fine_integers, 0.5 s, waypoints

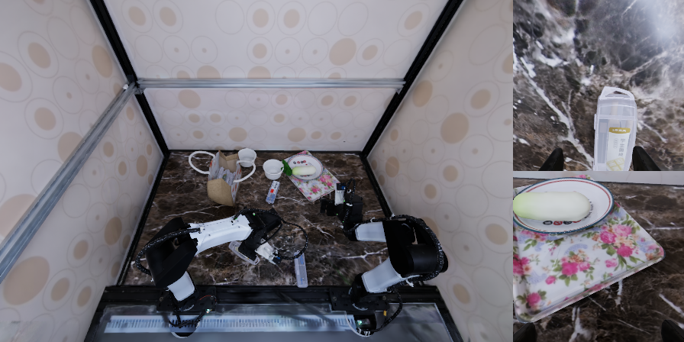R 386 -283 70, 87 5 -50, 6 -100 1, 95. L 158 72 65, 2 -2 -100, -85 53 -3, 50. Camera -132 73 892, 64 -1 -77, -1 -100 1
38572,-28334,7014,-26967,-887,-15654,9460,15795,7180,6464,-15129,27411,-473,5013

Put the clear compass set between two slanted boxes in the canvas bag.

38577,-28327,7031,-26964,-880,-15661,9460,15086,8014,6261,-15126,27465,251,4944
